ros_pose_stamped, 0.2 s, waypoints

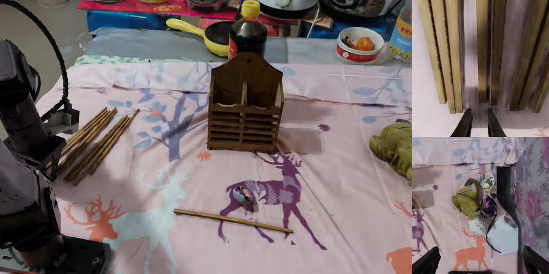R 278 -354 297, 43 0 -90, 1 -100 0, 93. L 154 392 13, 0 0 -100, -21 -98 0, 21. Camera -238 1 554, 71 14 -69, 19 -98 0
right_pose: {position: {x: 0.2779, y: -0.3537, z: 0.2973}, orientation: {x: 0.975, y: 0.006, z: 0.222, w: 0.000}}
right_gripper: {position: 0.0932}
left_pose: {position: {x: 0.1542, y: 0.3922, z: 0.0131}, orientation: {x: 0.994, y: -0.105, z: -0.001, w: 0.002}}
left_gripper: {position: 0.0205}

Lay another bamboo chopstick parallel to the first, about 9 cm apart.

right_pose: {position: {x: 0.2779, y: -0.3536, z: 0.2974}, orientation: {x: 0.975, y: 0.006, z: 0.222, w: 0.000}}
left_pose: {position: {x: 0.1667, y: 0.3924, z: 0.0151}, orientation: {x: 0.994, y: -0.106, z: 0.003, w: -0.002}}
left_gripper: {position: 0.0216}
